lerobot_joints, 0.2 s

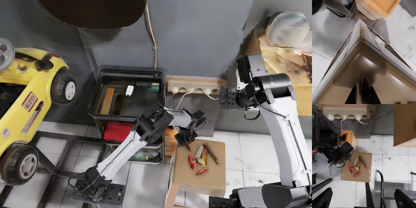R joints 17 76 98 -84 8 13, 271 -214 317, 48 1 -88, 3 -100 0, 95. L joints -45 155 108 -41 1 -82, 340 -69 -144, 2 -3 -100, 59 -80 4, 19. Camera -215 -20 920, 60 11 -79, 13 -99 -3
{"right_j1.pos": 17.0, "right_j2.pos": 76.1, "right_j3.pos": 98.0, "right_j4.pos": -83.9, "right_j5.pos": 7.8, "right_j6.pos": 13.1, "right_grip.pos": 100, "left_j1.pos": -44.9, "left_j2.pos": 155.3, "left_j3.pos": 108.2, "left_j4.pos": -40.7, "left_j5.pos": 0.6, "left_j6.pos": -81.6, "left_grip.pos": 20}

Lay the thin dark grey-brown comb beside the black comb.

{"right_j1.pos": 17.0, "right_j2.pos": 76.1, "right_j3.pos": 98.0, "right_j4.pos": -83.9, "right_j5.pos": 7.8, "right_j6.pos": 13.1, "right_grip.pos": 100, "left_j1.pos": -44.8, "left_j2.pos": 155.0, "left_j3.pos": 107.6, "left_j4.pos": -40.4, "left_j5.pos": 0.6, "left_j6.pos": -81.5, "left_grip.pos": 37}
